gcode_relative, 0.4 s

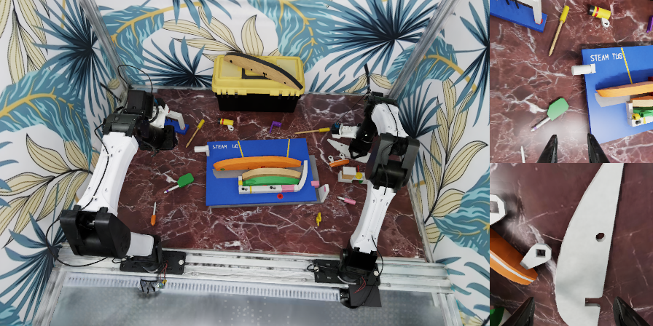R 443 -384 37, -1 0 -100, 93 -36 -1, 67. L 313 259 224, 42 -23 -88, -2 -97 24, 26. Camera -179 10 979, 50 2 -87, 5 -100 1

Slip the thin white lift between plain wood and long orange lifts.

T1 G91 G1 X0.7 Y-0.2 Z-8.8 A0.0 B0.0 C0.0 S66.4
T2 G91 G1 X0.0 Y0.0 Z0.0 A0.0 B0.0 C0.0 S25.7
